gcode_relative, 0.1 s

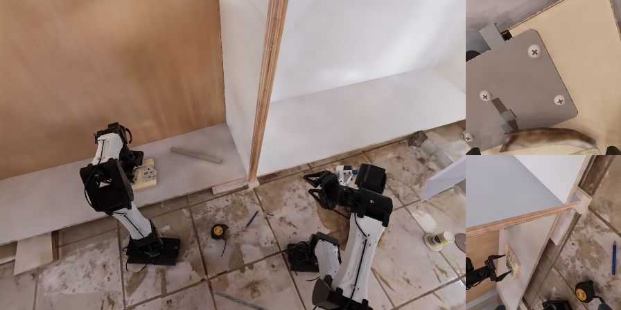R 166 -241 292, 56 56 -61, -43 -43 -79, 60. L 283 429 109, -2 -1 -100, 99 -11 -1, 82. Camera -184 4 992, 54 1 -84, 4 -100 1

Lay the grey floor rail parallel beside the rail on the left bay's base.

T1 G91 G1 X0.0 Y0.0 Z0.0 A0.0 B0.0 C0.0 S59.6
T2 G91 G1 X-0.5 Y0.1 Z-0.3 A0.0 B0.0 C0.0 S83.6
